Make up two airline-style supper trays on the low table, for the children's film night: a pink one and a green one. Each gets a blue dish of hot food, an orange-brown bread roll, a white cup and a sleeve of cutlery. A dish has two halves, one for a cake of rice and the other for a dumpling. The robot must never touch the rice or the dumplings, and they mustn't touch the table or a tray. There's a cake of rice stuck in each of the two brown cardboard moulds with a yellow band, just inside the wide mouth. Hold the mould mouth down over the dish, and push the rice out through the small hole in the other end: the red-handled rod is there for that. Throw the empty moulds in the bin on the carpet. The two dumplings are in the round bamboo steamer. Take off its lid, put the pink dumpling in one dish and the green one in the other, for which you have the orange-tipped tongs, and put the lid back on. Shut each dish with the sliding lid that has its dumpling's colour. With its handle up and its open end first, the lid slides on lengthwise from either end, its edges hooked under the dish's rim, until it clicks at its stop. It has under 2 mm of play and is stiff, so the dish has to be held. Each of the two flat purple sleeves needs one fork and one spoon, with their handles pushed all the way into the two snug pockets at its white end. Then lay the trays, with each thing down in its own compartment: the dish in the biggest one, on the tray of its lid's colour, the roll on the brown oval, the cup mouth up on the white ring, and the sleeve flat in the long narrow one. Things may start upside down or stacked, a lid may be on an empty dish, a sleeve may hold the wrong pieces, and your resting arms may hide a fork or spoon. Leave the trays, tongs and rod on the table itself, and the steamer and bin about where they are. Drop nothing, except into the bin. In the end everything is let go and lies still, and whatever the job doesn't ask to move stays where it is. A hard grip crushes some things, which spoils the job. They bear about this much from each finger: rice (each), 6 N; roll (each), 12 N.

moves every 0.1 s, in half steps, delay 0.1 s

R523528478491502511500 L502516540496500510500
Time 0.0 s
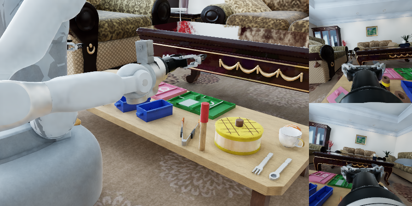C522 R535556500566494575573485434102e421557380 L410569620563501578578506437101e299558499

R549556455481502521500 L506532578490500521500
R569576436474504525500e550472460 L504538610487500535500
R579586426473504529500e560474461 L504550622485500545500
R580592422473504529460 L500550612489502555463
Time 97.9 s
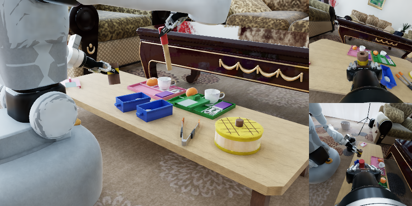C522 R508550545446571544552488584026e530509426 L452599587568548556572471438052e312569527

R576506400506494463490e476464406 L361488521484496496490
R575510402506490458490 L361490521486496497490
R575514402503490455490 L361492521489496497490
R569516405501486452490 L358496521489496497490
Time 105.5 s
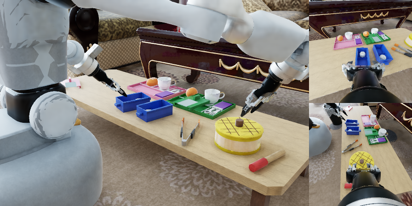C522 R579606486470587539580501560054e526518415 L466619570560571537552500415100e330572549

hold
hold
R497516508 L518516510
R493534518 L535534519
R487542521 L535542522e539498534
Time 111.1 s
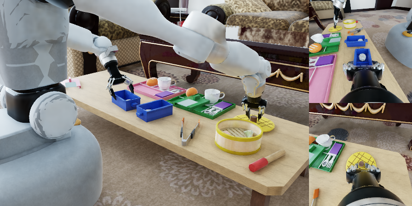C522 R604631532525585546587501451036e525534438 L467630581540571442417501444096e361541590

R496504499 L496506499
R494504500 L496504499
R496504499
R499504499
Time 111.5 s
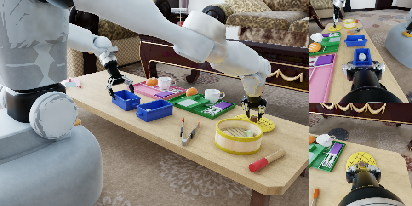C522 R604631532525585546588500452038e525534438 L467630581540571442417501444100e361541590

hold
hold
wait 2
R490470487 L488478517
R483440472 L477454534
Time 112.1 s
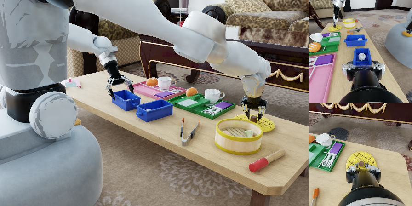C522 R603631531525586545588500452038e525534436 L466630581539571442417500444100e360540590

R475432480509506483500 L478440546
R456446501517510466500 L483442542
R414470517522510456500 L491466523
R402474523525514448500e464526429 L503484509
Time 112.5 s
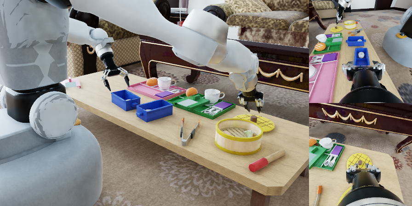C522 R600619527544576548582487445038e522532419 L461621589539572442417500444100e357536592

R368482517522514454500e465532453 L504494496
R349486505517516461500 L504496499
R340492494513504482534 L504496499e503486506
R340500488508492500534 L504496499e504484507
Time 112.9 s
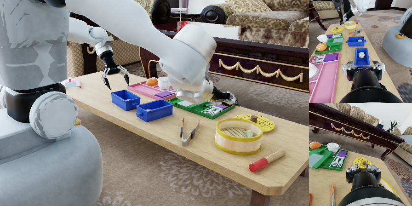C522 R577615528571550549568470432043e515538408 L461620589539571442417500444100e356535592

R363496466504484510524
R359506459504474518507
R371514442507464521500e478430415
R372524432510458524500e478418418
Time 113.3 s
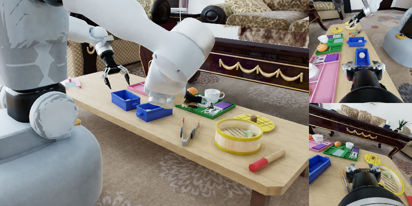C522 R547615521559553562579479442072e512532397 L461619589540571442417500444100e356534593

R408538408512460521500
R430548400515458519500
R479560398510468513500 Le503484506
R514556411507478507500 Le504484507
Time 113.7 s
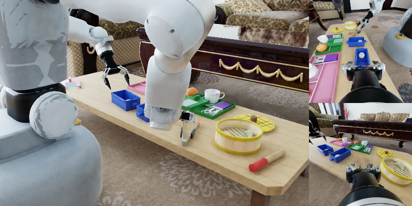C522 R528621508530551580594497467072e509518386 L461620589539571442417500444100e357534593

R523530452504492501500
R519516476
R503498500
hold
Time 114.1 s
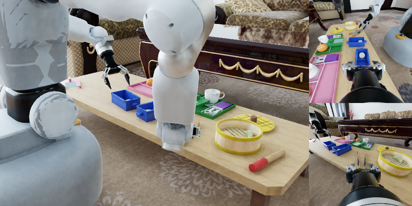C522 R529628497521550584597501476072e509516384 L461619589540571442417500444100e357532593

hold
hold
hold
hold
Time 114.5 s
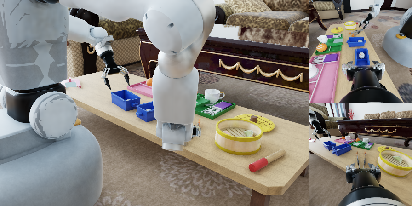C522 R529628497521549584597501475072e509517385 L461620589539571442417500444100e357532594

hold
R507508518
R512518536
R516520543
R518518538
R515518536
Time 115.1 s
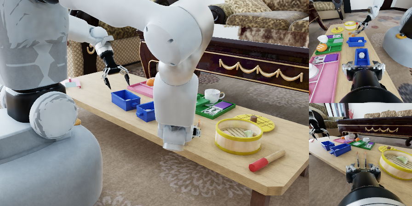C522 R530631502521549584597501475072e509522387 L461620589540571442417500444100e357532594

R514516534
R511512523
R508506511
R507502504499500499468
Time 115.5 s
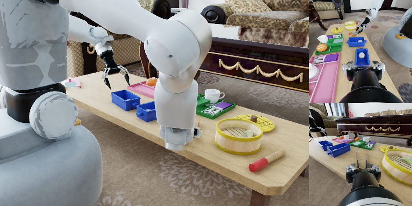C522 R532634509521549584597501475072e509528390 L461620589540571442417500444100e357532594

R504500501499500499468
R503498503499500499478
R501498501500500500494
hold
